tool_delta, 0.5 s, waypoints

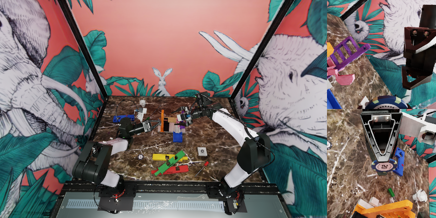R 76 619 447, -90 44 1, -27 -58 77, 66. L -27 653 442, 94 -2 35, 19 -81 -56, 39. Camera 874, 1 77 64, 100 -1 0

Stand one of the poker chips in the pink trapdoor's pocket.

R509505534501504498501 L500500500500500500487
